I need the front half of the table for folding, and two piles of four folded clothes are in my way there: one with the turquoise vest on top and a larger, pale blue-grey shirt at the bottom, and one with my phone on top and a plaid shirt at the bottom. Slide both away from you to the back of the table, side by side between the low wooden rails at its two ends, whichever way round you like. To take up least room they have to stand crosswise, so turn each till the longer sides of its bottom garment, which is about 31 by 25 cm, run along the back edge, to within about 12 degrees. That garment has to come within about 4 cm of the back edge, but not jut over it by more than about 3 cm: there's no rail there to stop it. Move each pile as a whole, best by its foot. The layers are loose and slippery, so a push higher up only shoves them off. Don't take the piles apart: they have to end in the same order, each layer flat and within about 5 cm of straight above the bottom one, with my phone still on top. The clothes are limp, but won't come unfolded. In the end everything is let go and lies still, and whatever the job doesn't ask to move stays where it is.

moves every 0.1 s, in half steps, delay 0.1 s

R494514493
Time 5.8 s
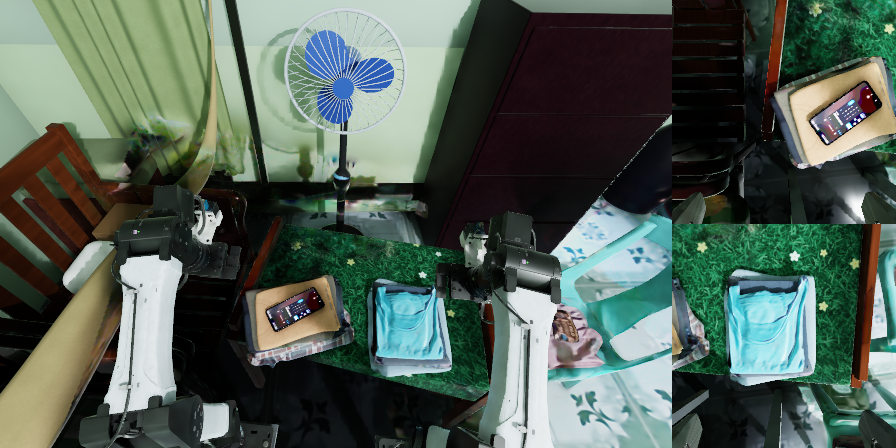C548 R572647334502589545600503491095 L440645347503589545600501491095

R488530488
R479550478498498499500
R471554475
R469556476
R472558480505500498500
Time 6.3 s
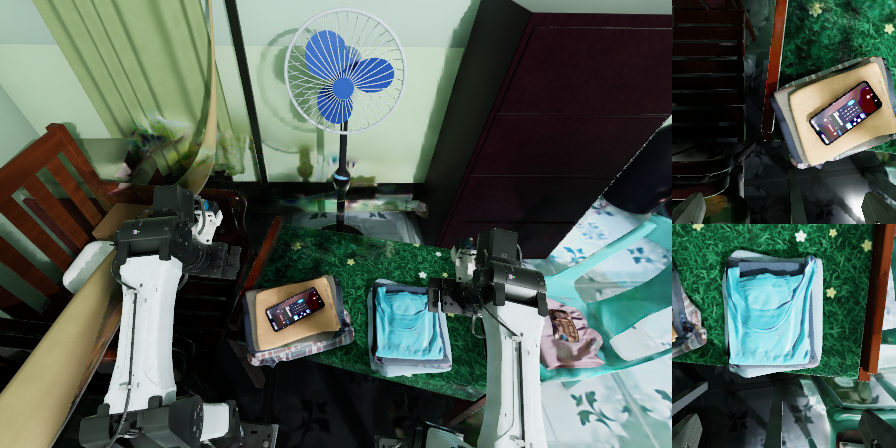C548 R568658329501591541600503492095 L440645347503589545600501491095

R473558482
R474558485505500498500
R474558485
R474558485505502498500
R475560483
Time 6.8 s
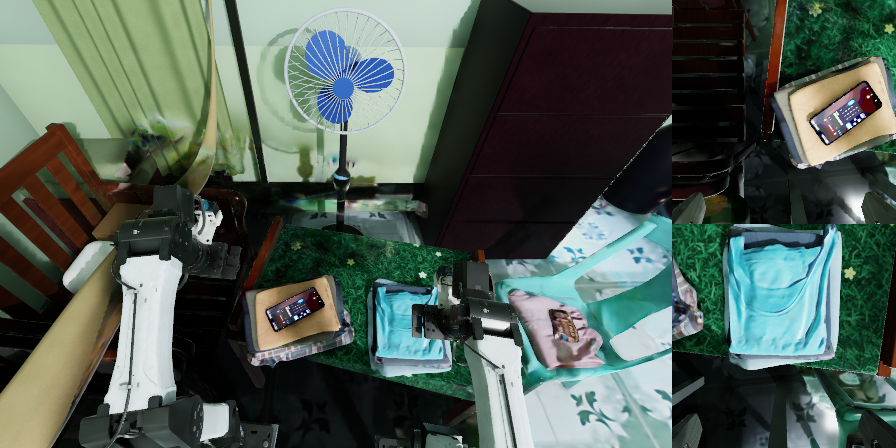C548 R562671324501592540600502494095 L440645347503589545600501491095

R475562483505502498500
R476564484
R478564486504502500500
R479564489
R479564489504504500500
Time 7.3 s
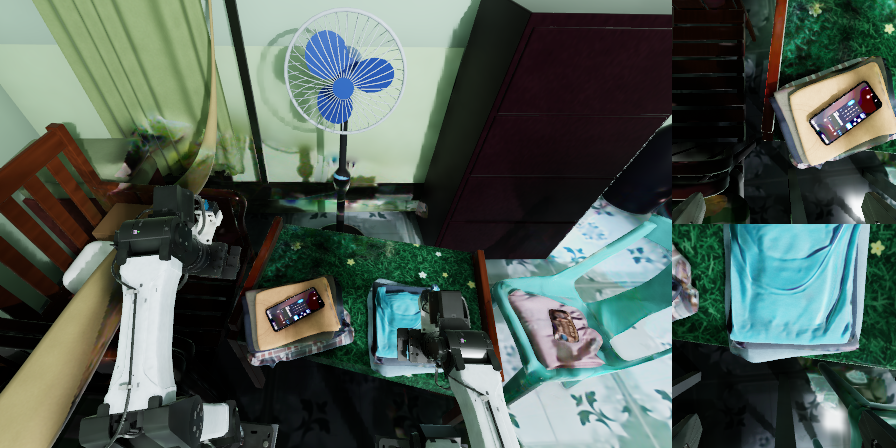C548 R556687317500592538600501496095 L440645347503589545600501491095

R480566492
R482566492505504498500
R486568496505504498500
R489562500507504499500
R493542506507504499500
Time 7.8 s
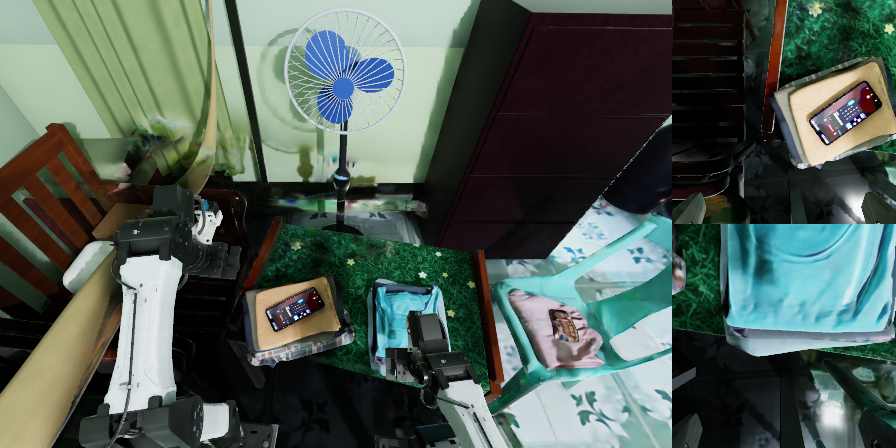C548 R552704313501593536600500497095 L440645347503589545600501491095

R494532510509504499500
R495526513509504499500
R495530507506504500500
R497526503506502500500
R496520505
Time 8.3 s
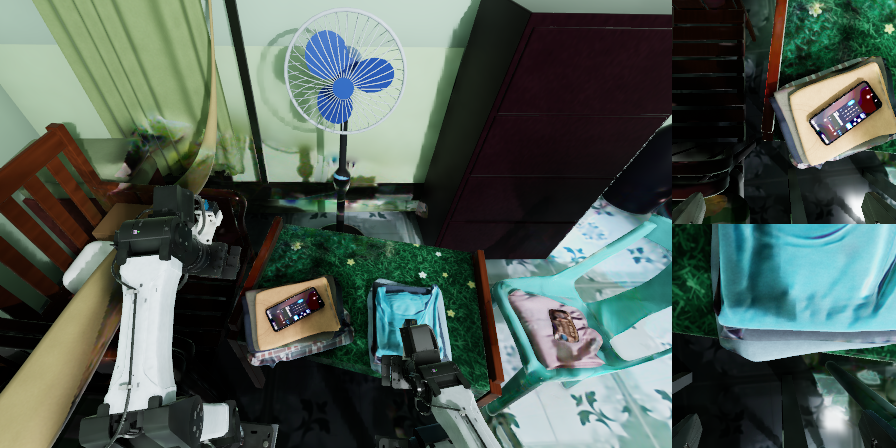C548 R551710313501592538600500496095 L440645347503589545600501491095

R496516505
R496514505
R497514503
R497516501
R497514501
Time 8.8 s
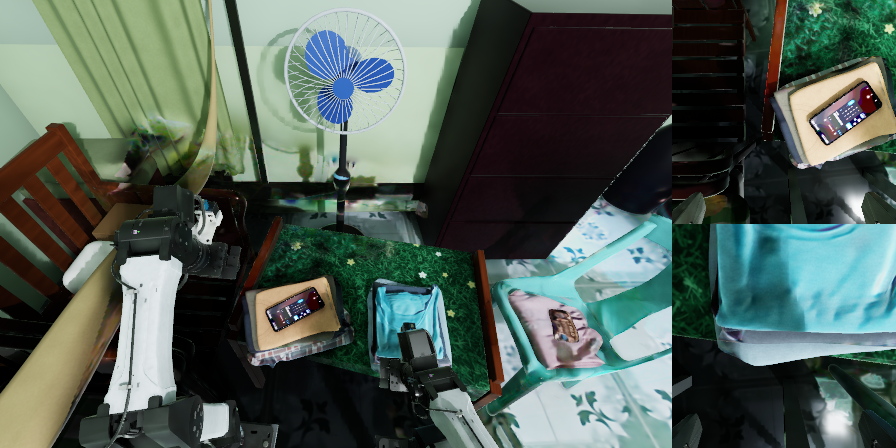C548 R551714313501592540600501496095 L440645347503589545600501491095

R499510502
R499504502
hold
hold
hold
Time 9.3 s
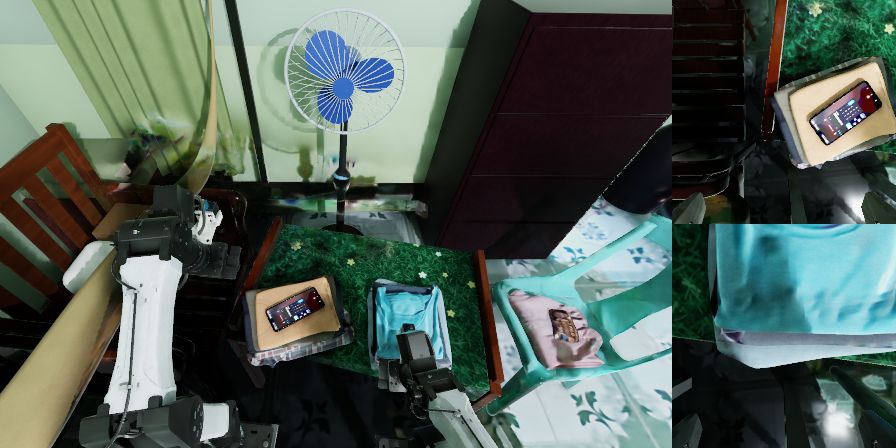C548 R550714313501591541600501496095 L440645347503589545600501491095

hold
hold
hold
hold
hold
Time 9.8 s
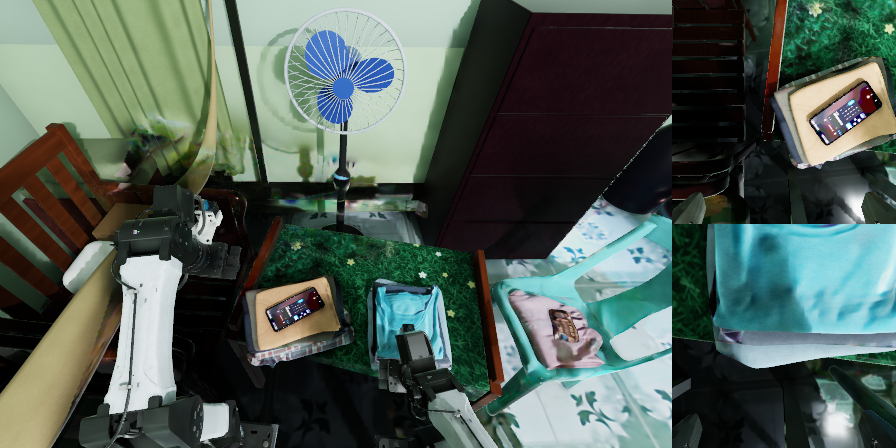C548 R550715313502591541600500495095 L440645347503589545600501491095

R500520500
R502538501
R503562499
R502572505
R498568514
R496560524510500502500
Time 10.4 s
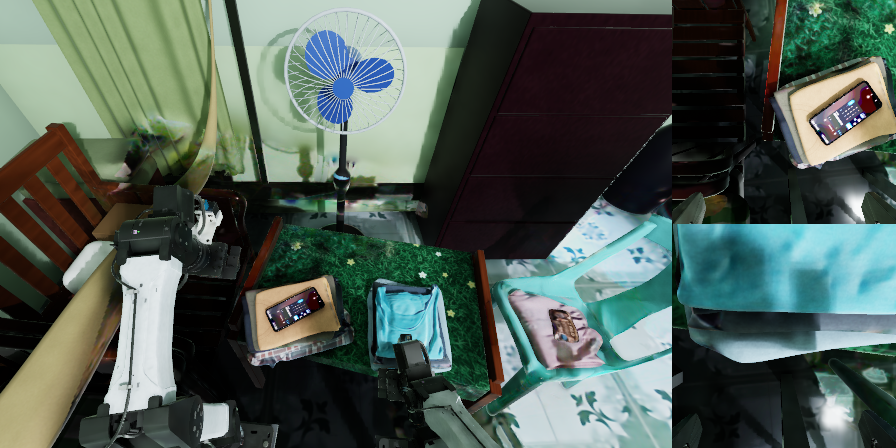C548 R551729308503594534600498495095 L440645347503589545600501491095

R496538542514500504500
R495524554518500503500
R495506565518500503500
R496494568518498503500
R506486559514494504500
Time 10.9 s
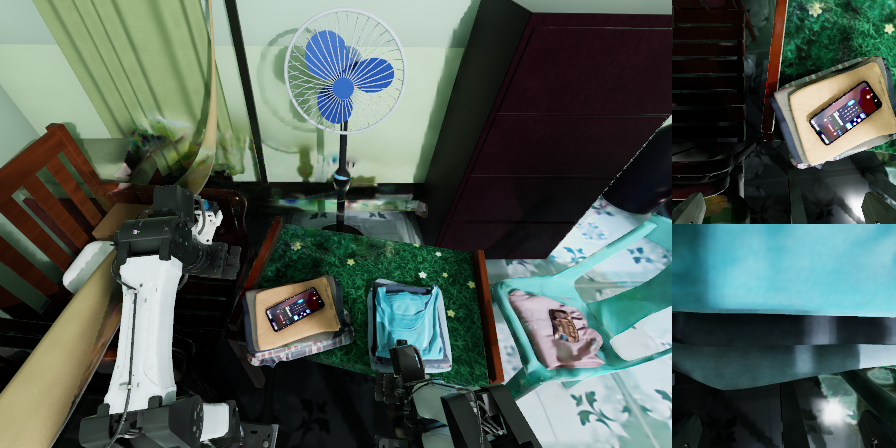C548 R551737312503594535600498495095 L440645347503589545600501491095

R514482556512490503500
R519484543508484501500
R519488532506480502500
R522488535508478501500
R525488539508478501500
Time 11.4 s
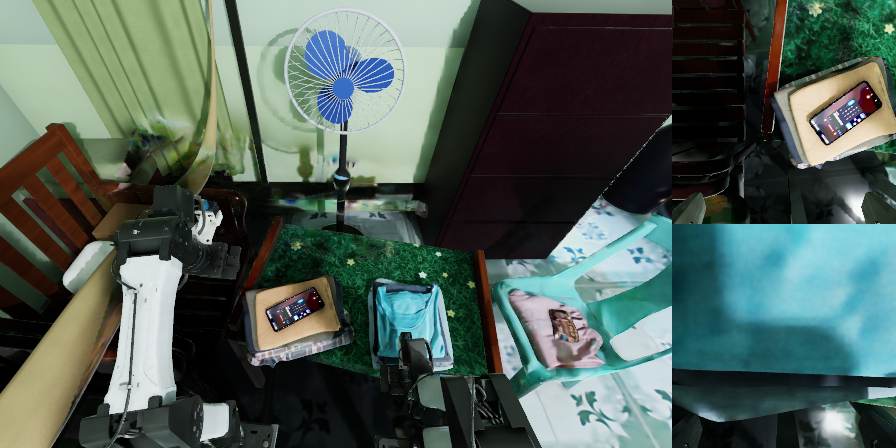C548 R555736316501593537600500498095 L440645347503589545600501491095

R524488542509476499500
R525486545511476500500
R526484547513476501500
R528484548513478499500
R527484550513476499500
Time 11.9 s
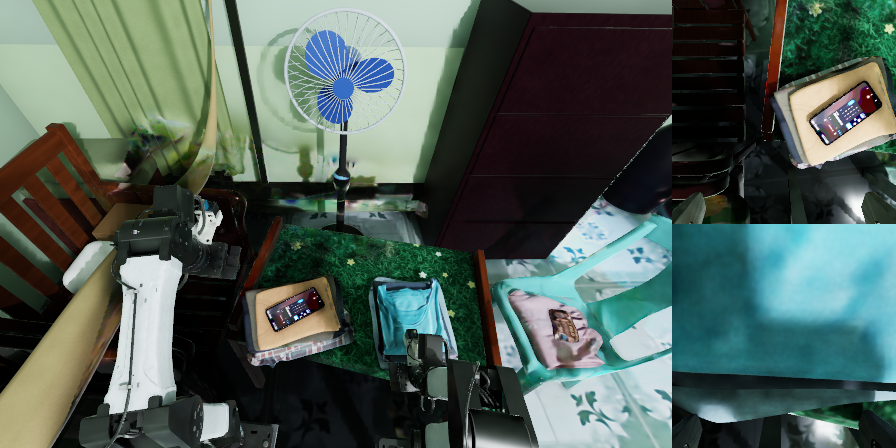C548 R560737319497593536600501507095 L440645347503589545600501491095

R525486549513476499500
R527486550513476501500
R528484548513478501500
R528484548513478501500
R527486546513478501500
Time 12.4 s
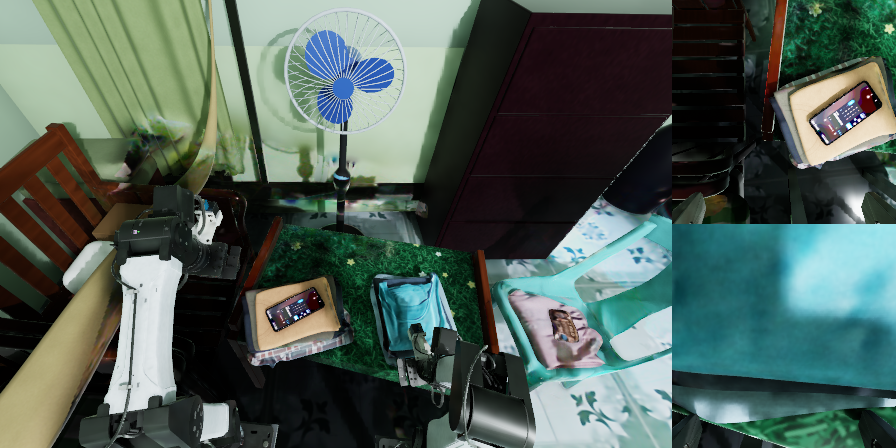C548 R566736324493592538598501517095 L440645347503589545600501491095

R525488543510476502500
R526490541509476504500
R527490544509476504500
R528490546509474504500
R530490549509472504500
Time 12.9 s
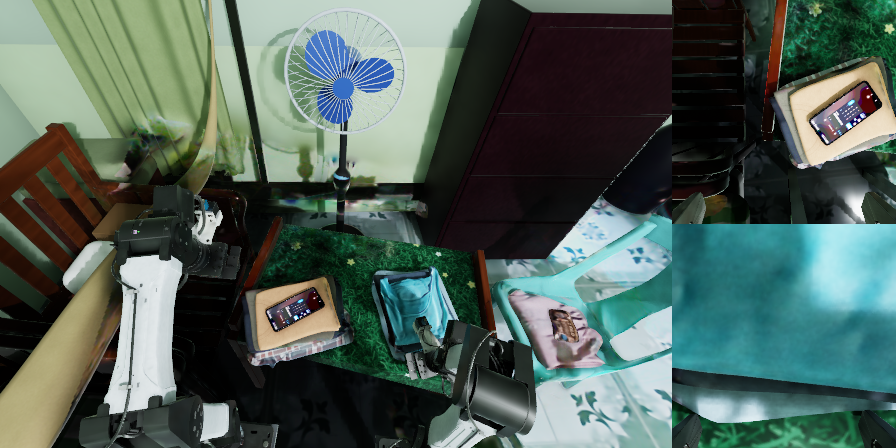C548 R572736329488592538596501528095 L440645347503589545600501491095

R531488550509472504500
R531488552511470505500
R529490551510468506500
R526492552510468508500
R524492551510468508500
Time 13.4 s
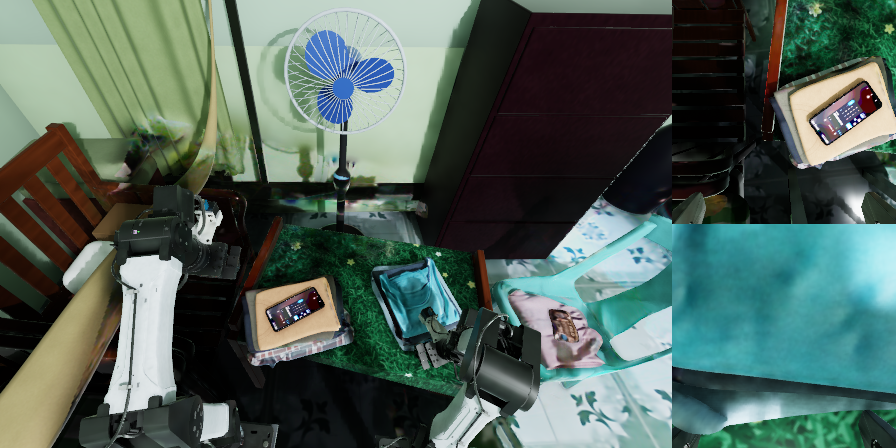C548 R580736338483591538591499541095 L440645347503589545600501491095

R521492550510468508500
R520492547507468509500
R518494546506468511500
R515494547506468511500
R513496547508468512500
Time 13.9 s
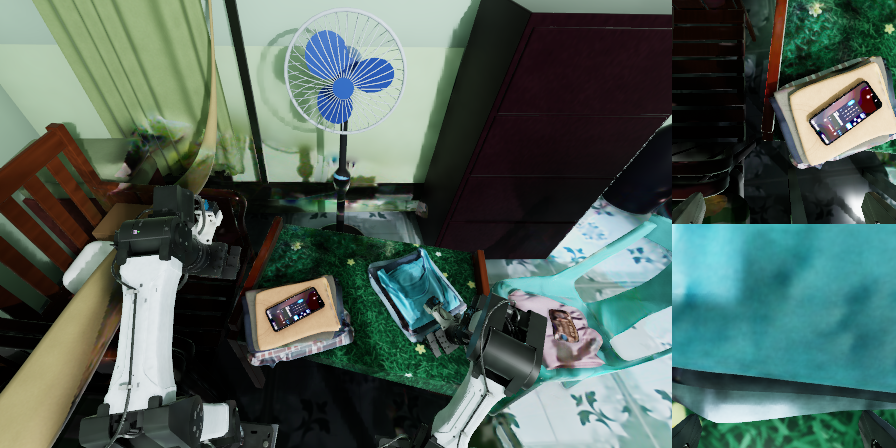C548 R586736348477590537584499555095 L440645347503589545600501491095

R510498543505470513500
R505498535505474513500
R501496524505478513500
R498492504503484514500
R499486491503490514500
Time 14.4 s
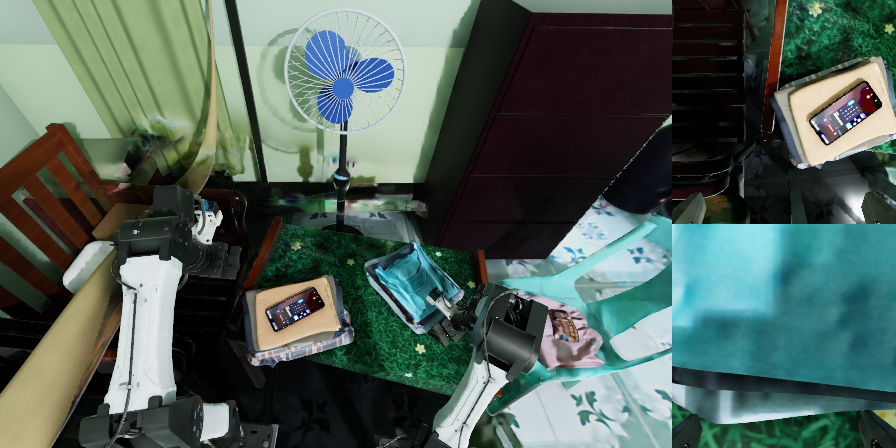C548 R590736355472590535576498565095 L440645347503589545600501491095

R502470484503496514500
R505454478502502512500
R503424482502510512500
R501396487504516510500
R490390492504528510500
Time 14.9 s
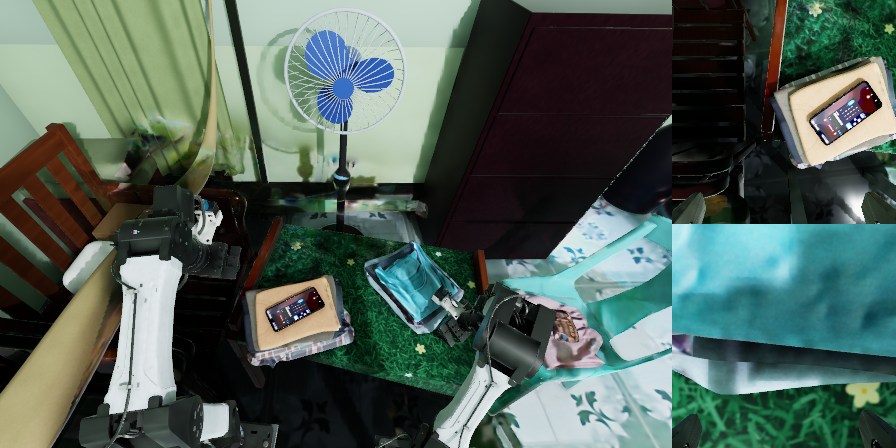C548 R593728354473589537577497563095 L440645347503589545600501491095

R480400490502538512500
R464434487498546514500
R453462489494552515500
R445488497494554515500
R450494505496556509500
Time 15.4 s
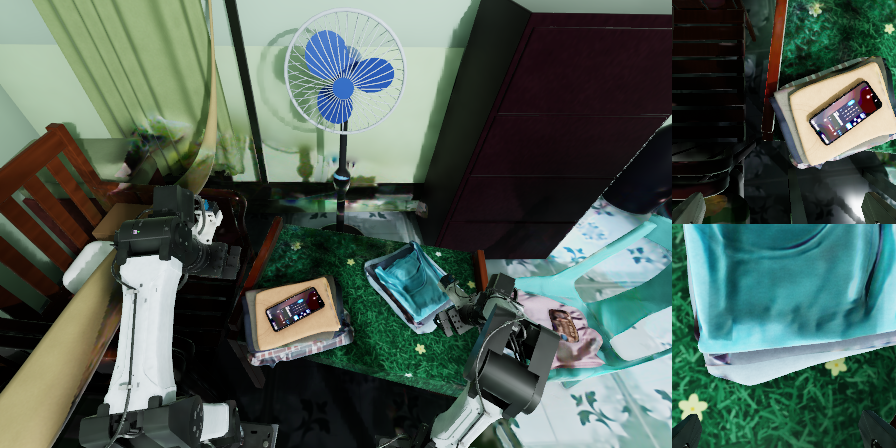C548 R587715352481588544591499542095 L440645347503589545600501491095

R460494512500560506500
R465490516503562503500
R468490519506562502500
R468490519506562502500
R470490520506564502500
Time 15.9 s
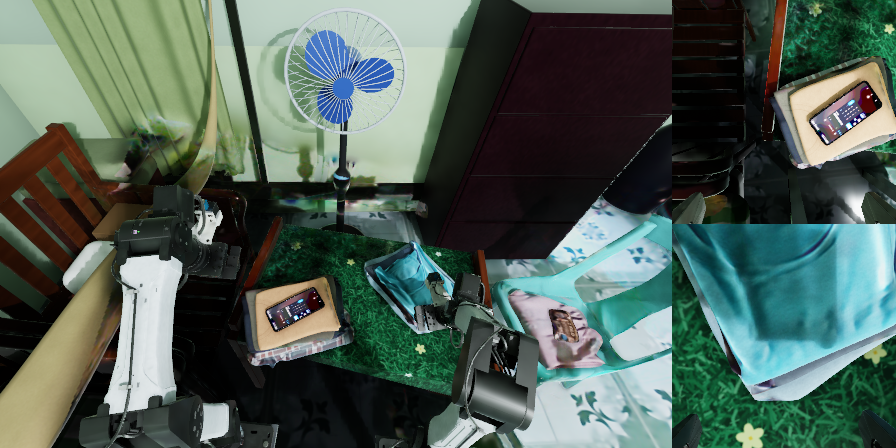C548 R577716353494589545599500514095 L440645347503589545600501491095

R470490520506564500500
R471492518506566500500
R472492515506566500500
R473492513506566500500
R473494513506566500500
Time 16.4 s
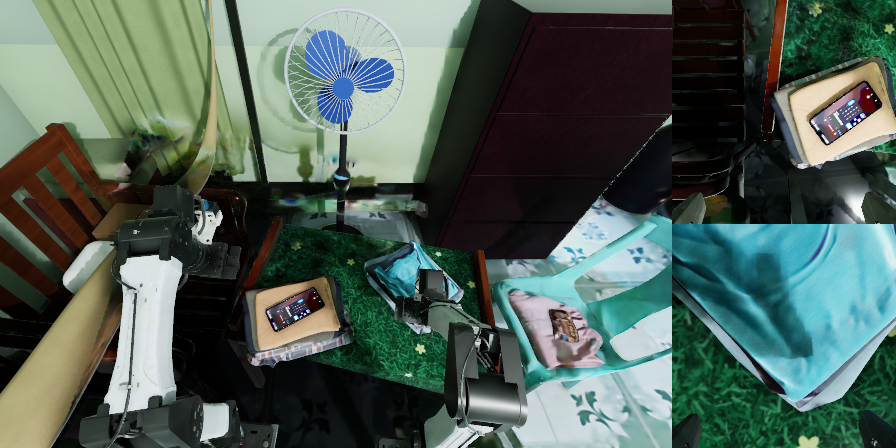C548 R566716356511588545598499478095 L440645347503589545600501491095

R471496512504566500500
R475500513502562501500
R488500508500550500500
R495500502500544500500
R496502498498540499500
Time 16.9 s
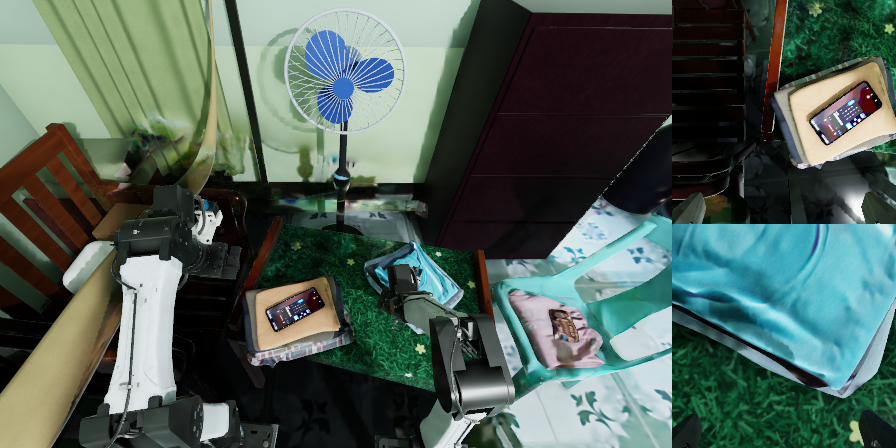C548 R558716358523587543588500452095 L440645347503589545600501491095

R492502499496534498500
R491502501496530498500
R499502497497524497500
R499502497497524497500
R496502498495522496500
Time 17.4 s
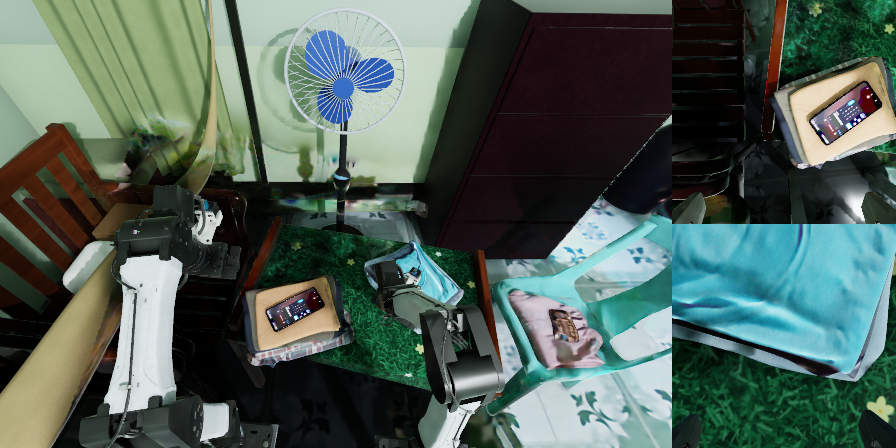C548 R555716359530587539578501437095 L440645347503589545600501491095

R491500501495522496500
R496500498497518497500
R504502495495512496500
R511502494495508496500
R510502496495504496500
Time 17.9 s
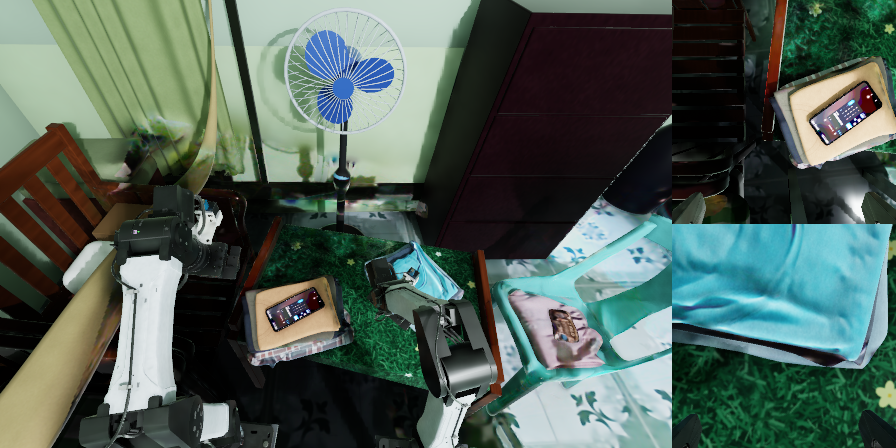C548 R553716359533587536572501431095 L440645347503589545600501491095

R510502498495504496500
R510502498495504496500
R509500499
R506500500
R504500500
